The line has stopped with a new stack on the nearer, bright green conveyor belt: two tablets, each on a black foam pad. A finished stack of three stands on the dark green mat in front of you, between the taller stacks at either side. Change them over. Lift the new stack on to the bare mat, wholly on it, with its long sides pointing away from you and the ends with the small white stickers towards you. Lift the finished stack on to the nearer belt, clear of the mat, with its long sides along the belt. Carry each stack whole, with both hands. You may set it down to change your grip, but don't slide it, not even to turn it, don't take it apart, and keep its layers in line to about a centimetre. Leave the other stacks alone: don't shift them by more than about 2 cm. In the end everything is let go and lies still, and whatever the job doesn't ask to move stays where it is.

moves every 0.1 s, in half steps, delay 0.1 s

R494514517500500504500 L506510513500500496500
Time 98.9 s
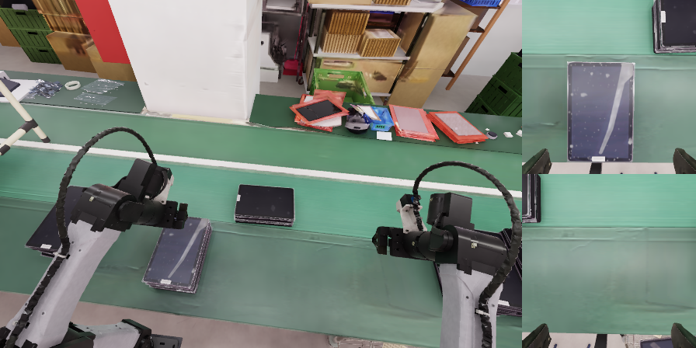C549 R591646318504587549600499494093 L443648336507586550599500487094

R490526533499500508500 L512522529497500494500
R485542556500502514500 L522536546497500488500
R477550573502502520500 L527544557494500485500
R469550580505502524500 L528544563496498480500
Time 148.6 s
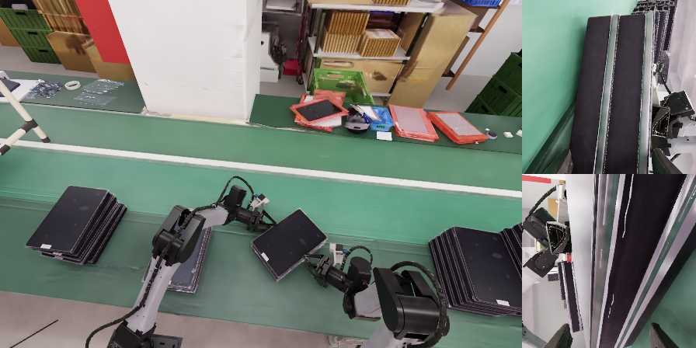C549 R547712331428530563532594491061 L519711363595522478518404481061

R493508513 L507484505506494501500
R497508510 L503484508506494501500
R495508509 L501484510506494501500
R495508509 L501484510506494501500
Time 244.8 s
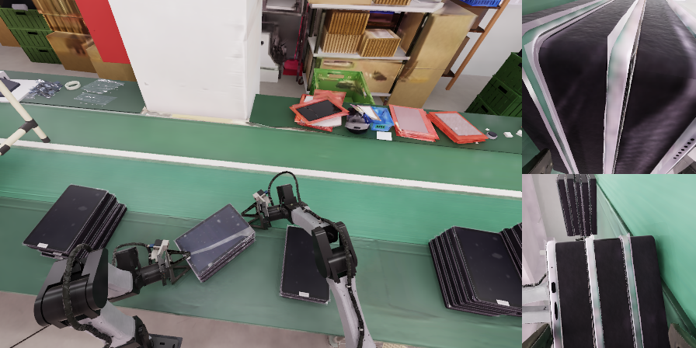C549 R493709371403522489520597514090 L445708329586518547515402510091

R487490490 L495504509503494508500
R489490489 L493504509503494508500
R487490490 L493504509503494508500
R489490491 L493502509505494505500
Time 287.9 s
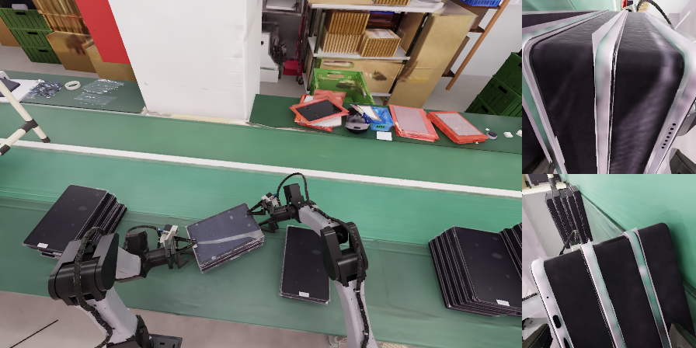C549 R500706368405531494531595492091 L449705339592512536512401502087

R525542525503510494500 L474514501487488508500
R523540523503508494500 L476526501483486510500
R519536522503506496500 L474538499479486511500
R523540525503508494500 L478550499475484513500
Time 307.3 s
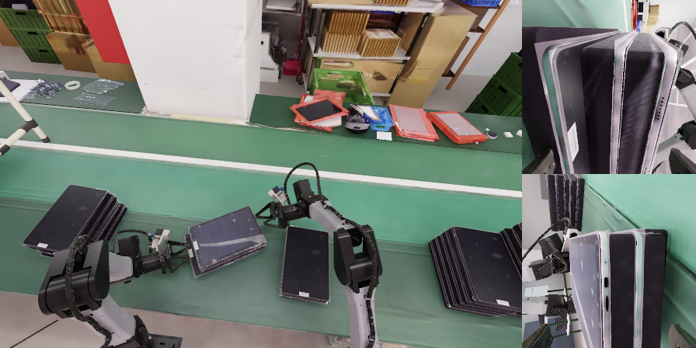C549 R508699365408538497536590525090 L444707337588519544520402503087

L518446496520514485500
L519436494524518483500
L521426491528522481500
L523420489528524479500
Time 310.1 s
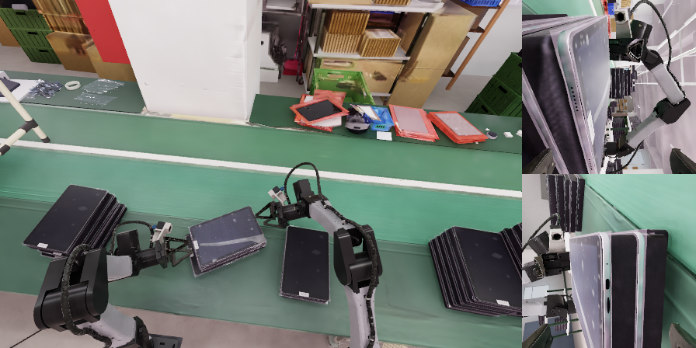C549 R508699365408538497536590525090 L446694335594503535508401489089

hold
hold
hold
L490504501496494502495
L482508500493488505495
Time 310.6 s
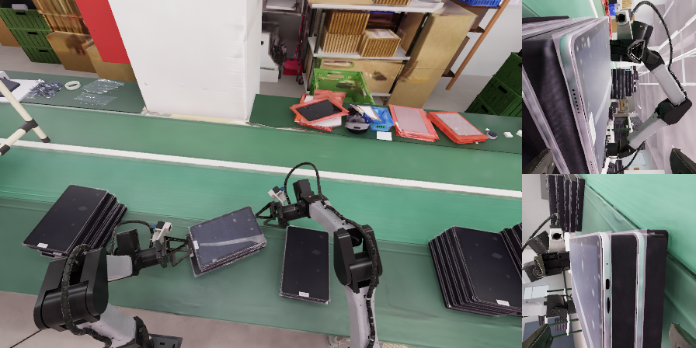C549 R508699365408538497536590525090 L446695335594504535508401489087

L471520508487482508490
L460532517483480508490
L457546527483476508490
L459554531483474508490
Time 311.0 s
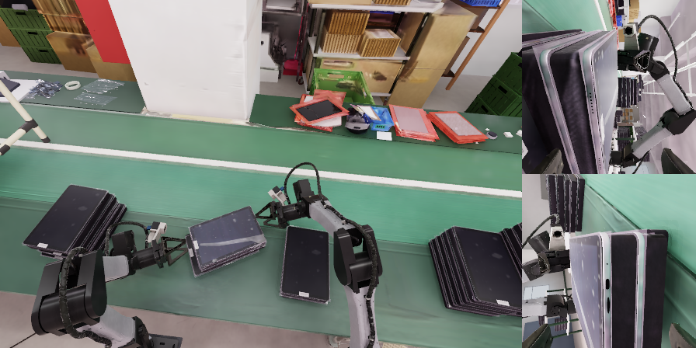C549 R508699365408538497536590525090 L442696337590509543513401492074

L471550524484478504490
L477544525488480503490
L481536526493484505490
L483536524495484505490
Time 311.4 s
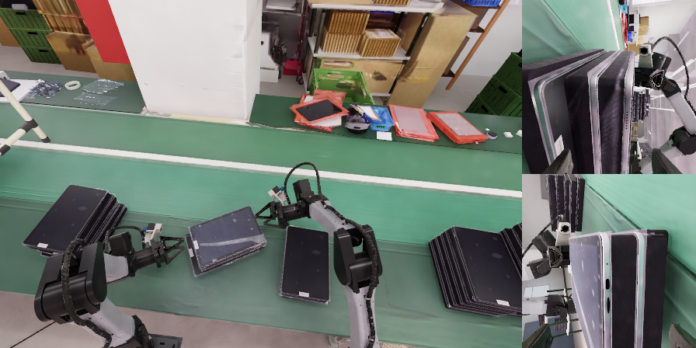C549 R508699365408538497536590525090 L438702342585515551518402498059

L486530520494486503490
L492528515494488501490
L497526510496490498490
L499526508496490498494
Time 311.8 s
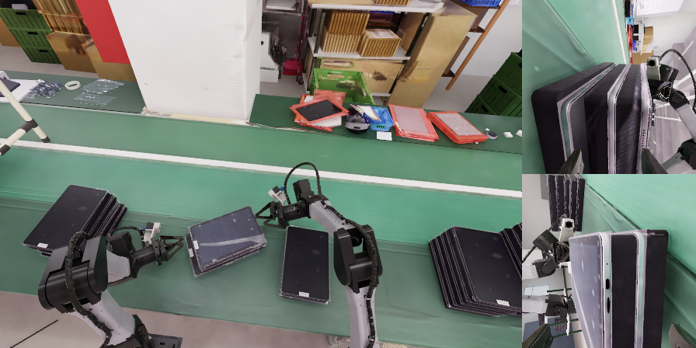C549 R508699365408538497536590525090 L436706345581517556521402499044

L501524506496492497500
L505518507496494498500
L509514507
L508512501
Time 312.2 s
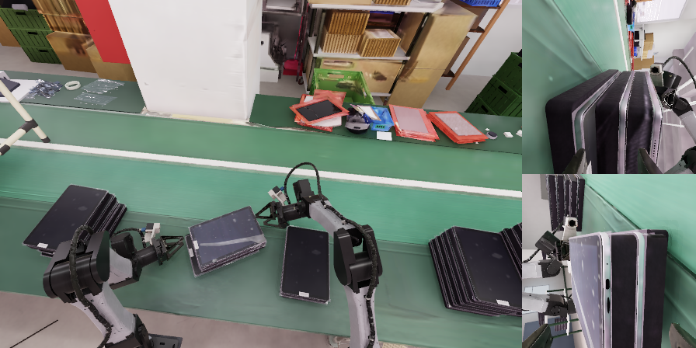C549 R508699365408538497536590525090 L436708347579517558521402500040

L506512497494498497500
L503514496494498497500
L505514493494498497500
L505516491492498497500
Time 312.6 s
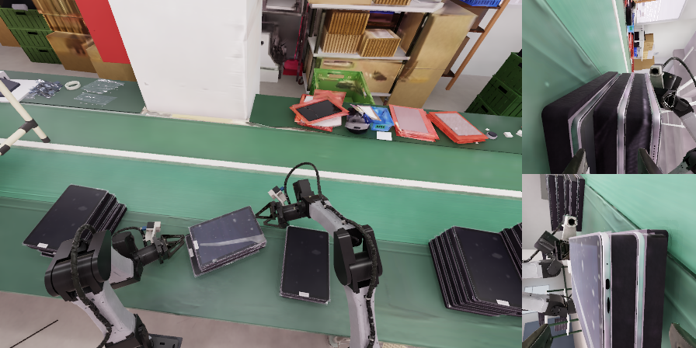C549 R508699365408538497536590525090 L436708348579517559521402499040

L505514491491498495500
L503512492494498497500
L502508496
hold
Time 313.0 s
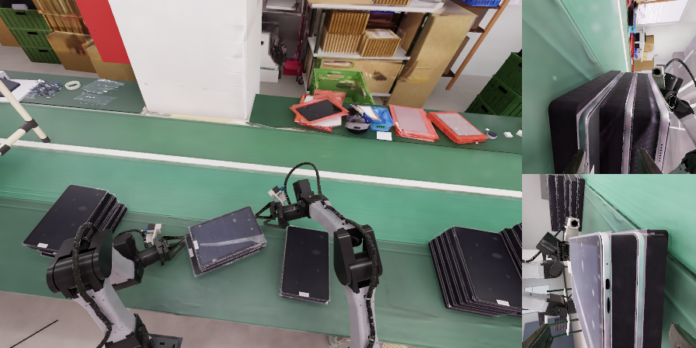C549 R508699365408538497536590525090 L437709347579517559520402502040

hold
hold
hold
hold
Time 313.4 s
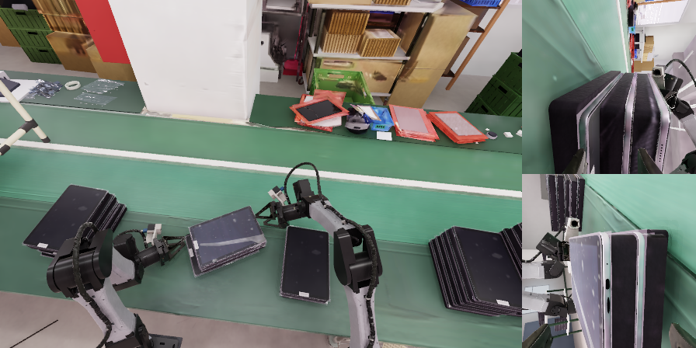C549 R508699365408538497536590525090 L437709347579517559520402502040

L504504503
L507506507498500498500
L509502507
L509496509502500500500
L507488511506502501500
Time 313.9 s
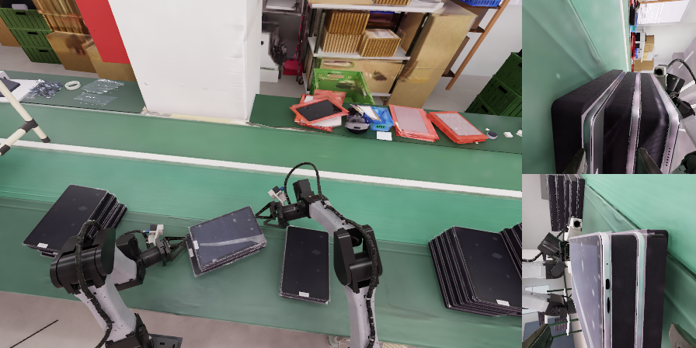C549 R508699365408538497536590525090 L438711348579518559519402504040

L510484513512504503500
L510480517515506504500
L513476521517506506500
L513476523519506506500
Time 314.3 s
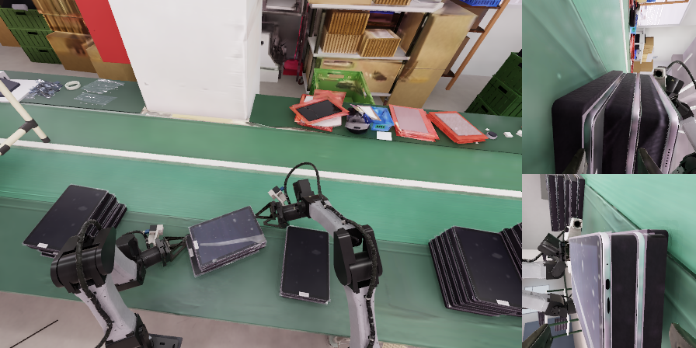C549 R508699365408538497536590525090 L438711348579518559518402505040

L513474525519506506500
L513474525519506506500
L513474525517508506500
L513474523517508504500
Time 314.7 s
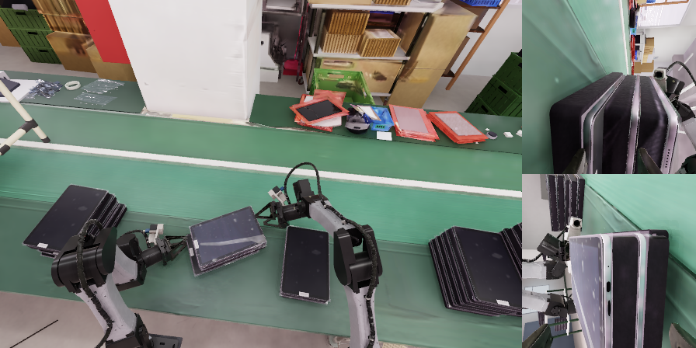C549 R508699365408538497536590525090 L438710349578518560519402504040

L512476519517508504500
L512478517515508504500
L512478515515508504500
L512478515514508502500
L512478515514508502500
L512478515515508504500
L512478515515508504500
L512478515515508504500
L512478515515508504500
R498500498498502500500 L500486502508506501500
R498498496496502500500 L491496489502502500500
R495500491494502501500 L489490479500504500514
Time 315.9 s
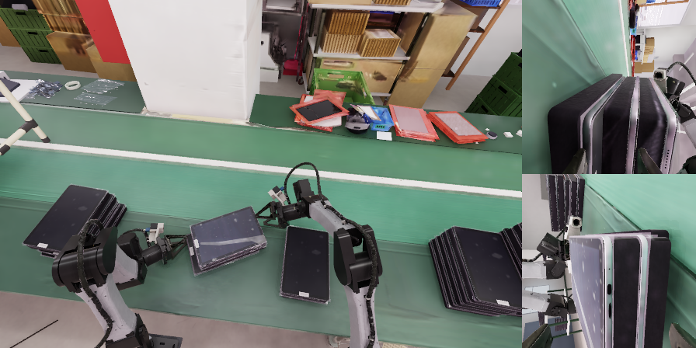C549 R508699365408538497536590525090 L439710349578518560520402503040

R494502487494502499500 L490486469500508498514
R494502481492504501500 L497488458496512500524
R491498477492504501500 L508494449492516501516
R490492481 L513492458496516500508
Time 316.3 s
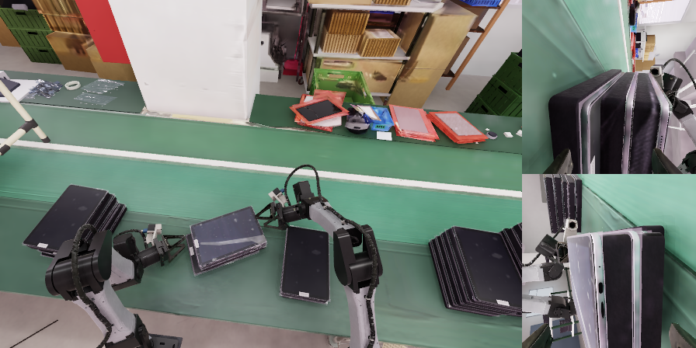C549 R508701364408538497537591520090 L437709346579519558521402503065

R486486488 L516490462498516498514
R487486490 L516492468498514498515
R488490487500500500500 L515486472502514498508
R490492487 L513480478504514498500
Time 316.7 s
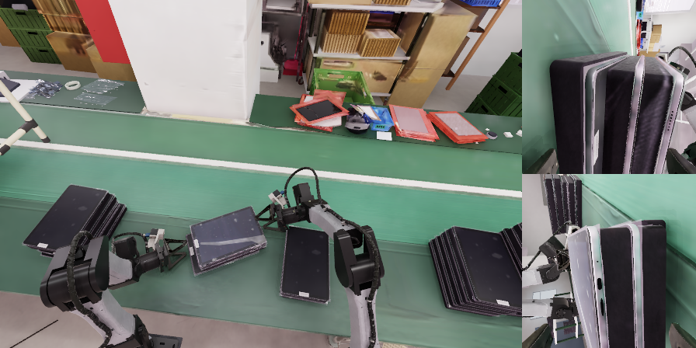C549 R508701362407538498537591518090 L440710340583522552522403507084

R490492487 L512480482506512497509
R490492487498500500500 L514480484506512497509
R490492487498500502500 L516480484505512495505
R491490489 L515480488505512495500
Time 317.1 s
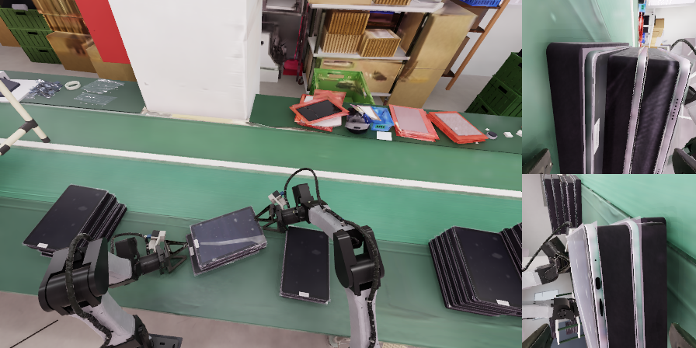C549 R507701362407538498537592516090 L441710338584523549523403507092

R490490487 L513480492505508495500
R490488487 L511480495507506495500
R490488487 L508480497508506497500
R493488491 L506480497505504495500
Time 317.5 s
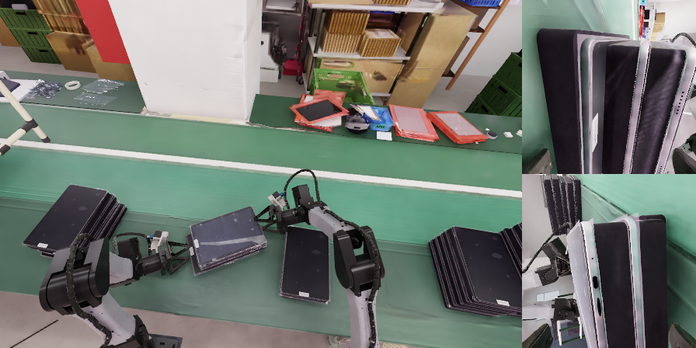C549 R507701361407537498537592515090 L443710337585523547523403506092

R495492495 L504480498505504495500
R495494495 L504480498505504495500
R495494495 L504480498505504495500
R498494496 L502482498505504495500
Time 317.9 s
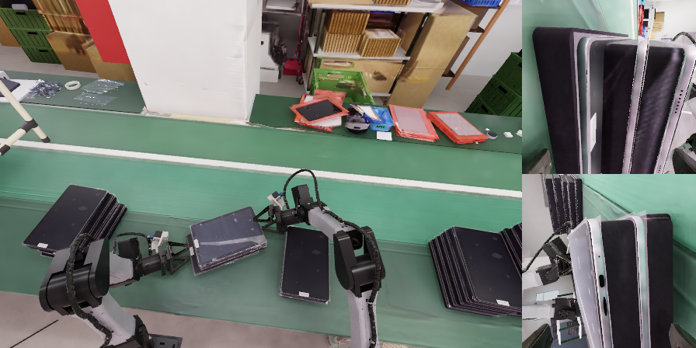C549 R506700361407537498536592516090 L443710337586522547522403505092

R498496498 L502488498
L502494498
hold
hold
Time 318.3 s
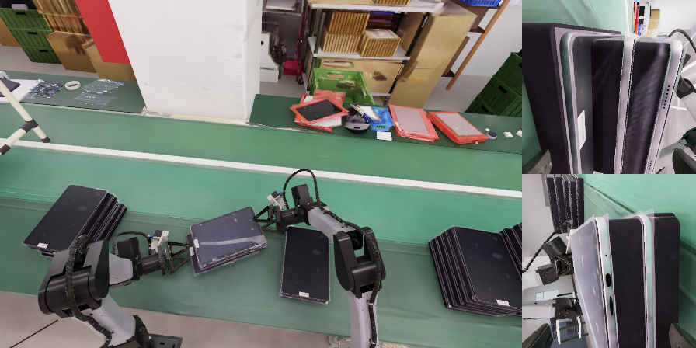C549 R506700360407537497536592516090 L443708336587520546520402504092

hold
hold
L498500504
hold
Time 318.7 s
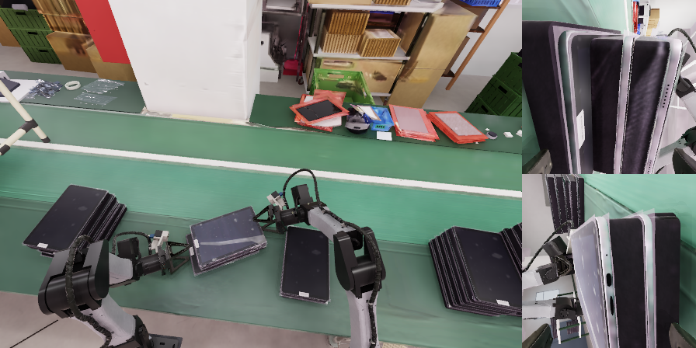C549 R506700360407537497536592516090 L443708336587520545520402503092

hold
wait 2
R491498495498500500500
R480496488496500502500
R471492475495494507500
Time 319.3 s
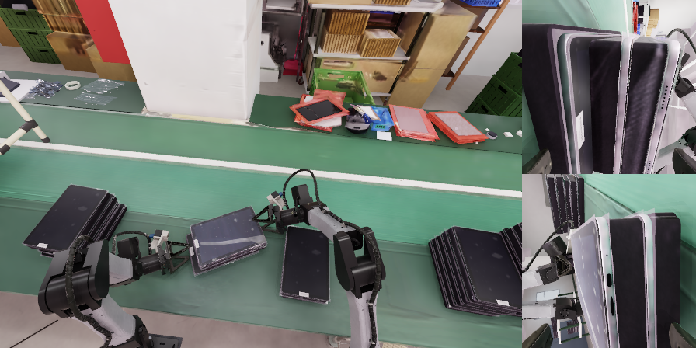C549 R506700360407537497536592516090 L443708336587520545520402503092

R466486470493490509500
R466486470493488509500
R459482463493486511500
R454478455492482515500
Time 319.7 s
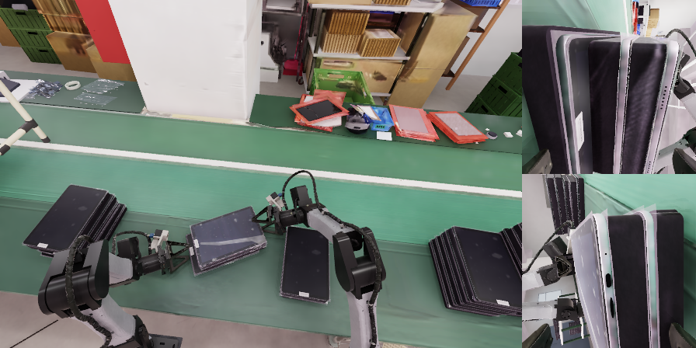C549 R505700360407536498536592514090 L443708336587519546521402502092

R450474450492480515500
R450474450492480517500
R443470446492480519500
R439466443492478519500
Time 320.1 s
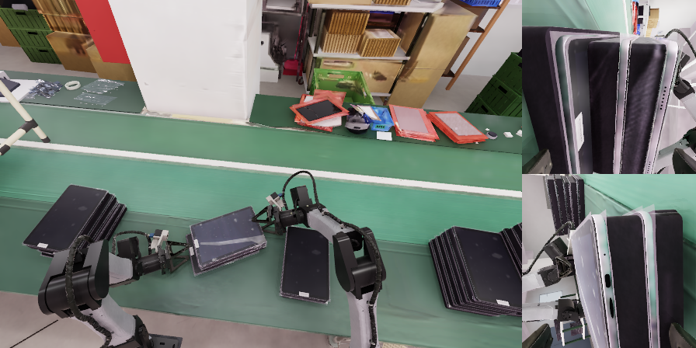C549 R505700360407536498535593513090 L443708337587519546521402502092

R436466441492476521500
R434466439492476521500
R438468439494476521500
R442470440494476519500
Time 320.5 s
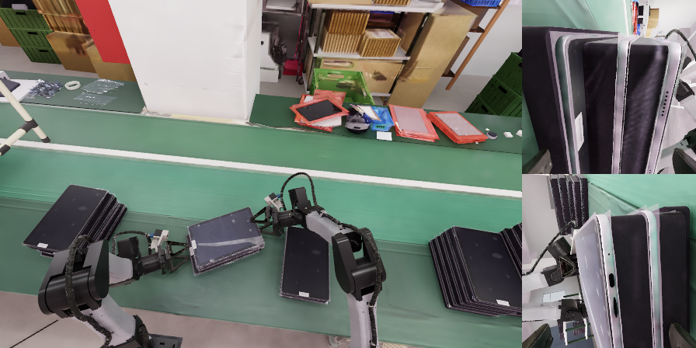C549 R503699359406534498533593513090 L443708337587519546521402502092

R447470444494476519500
R449470446494476517500
R451472447494476517500
R453472447494476517500
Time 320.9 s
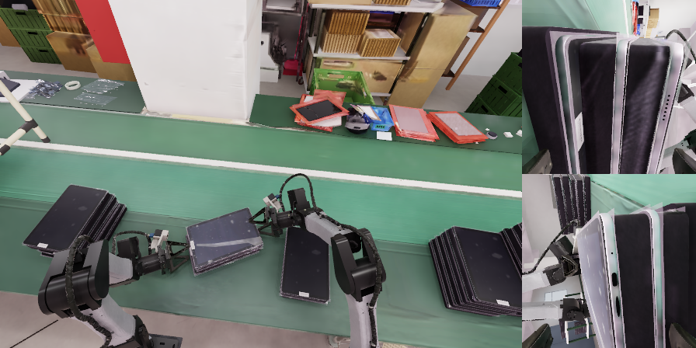C549 R502699358406533497532594513090 L443708337587519546521402502092

R453472447494476517500
R453472447494476517500
R453472447494476517500
R453472447494476517500
R450482452496476515500
R446492454498476514500
R444498456498476514500
R443502459500476514500
R445504460498476514500
R443502459494476515500
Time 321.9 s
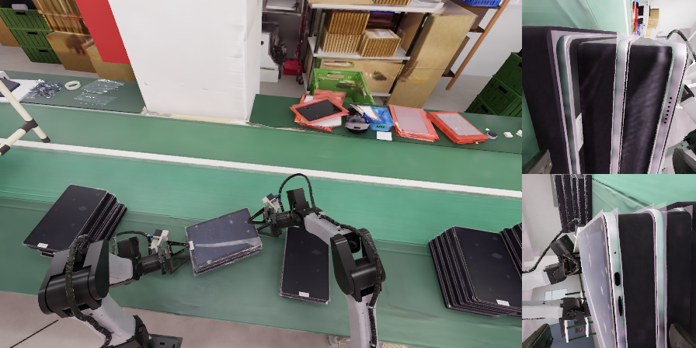C549 R501699358405532497531594514090 L443708336587519546521402503092

R440500457488476516500
R440500457488476516500
R438500455488476518500
R438502455490474517500
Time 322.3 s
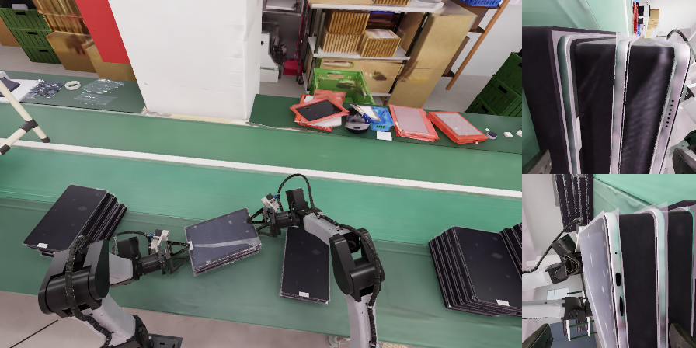C549 R500698357405531496530595512090 L443708337587520546521402503092

R440504455490476515500
R444506454492476513500
R448506456492478513500
R451506458491478511500
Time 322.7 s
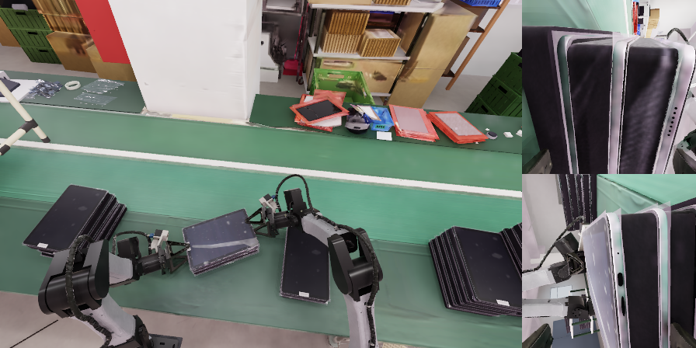C549 R498698357405529494528595512090 L443708337587520546521402503092

R453506459491478511500
R455506459493480511500
R457506459493480511500
R457506461491480511500
R457506461493480511500
R457506461493480511500
R475516473490488503500
R492526483490496497500
R503528492493496491500
R514530500494496487500
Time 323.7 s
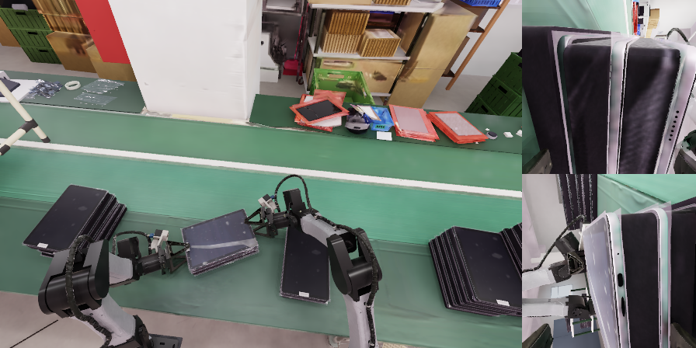C549 R498698357405529494528595512090 L443708337587520546521402503092

R519534506494494483500
R524540511494492483500
R522550515496492484500
R518560516496492484500
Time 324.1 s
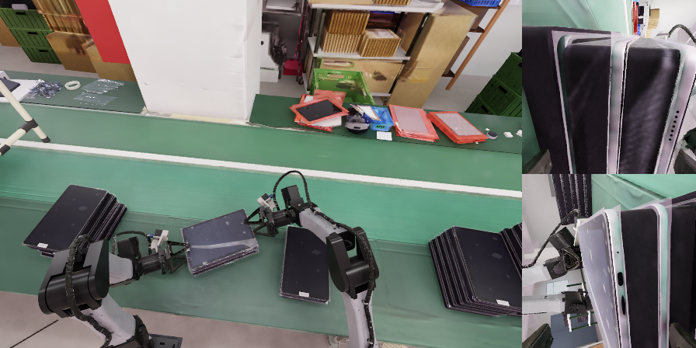C549 R498698357406533489532594513090 L443708337587520546521402503092

R516568514494494485500
R516570512492498487500
R515564508493500489500
R513556508493500491500
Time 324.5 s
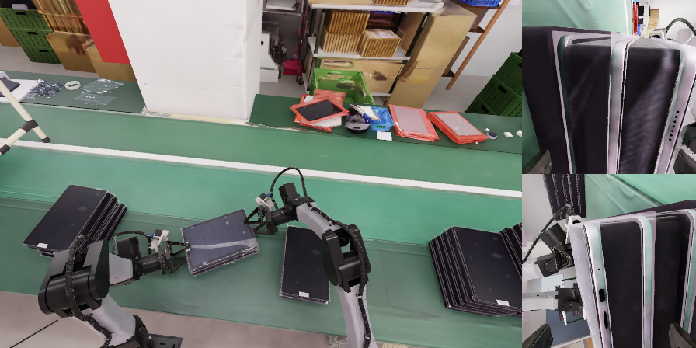C549 R498702358408536485534593514090 L443708337587520546521402503092

R509550511493500495500
R507546511496500497500
R507544507494500499500
R505536507
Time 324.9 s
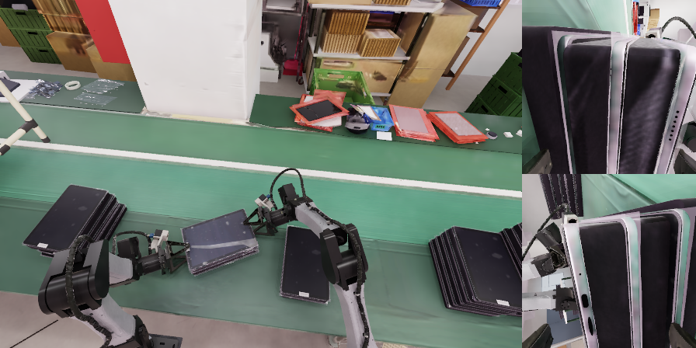C549 R498703359408536484534593514090 L443708337587520546521402503092

R503530508
R505530509
R507530509
R509532507496502497500
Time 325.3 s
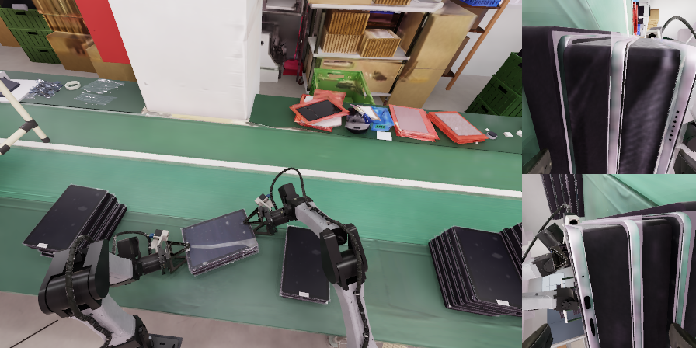C549 R497703359408536484533593514090 L443708337587520546521402503092

R509534507494502497500
R509534507494502497500
R509534507494502497500
R507530505
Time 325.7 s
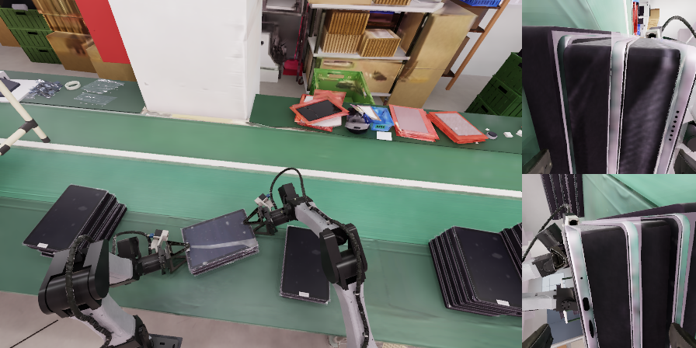C549 R498703359408535483533594513090 L443708337587520546521402503092

R506530503
R504530503499502494500
R504528502501502492500
R504528502501502492500
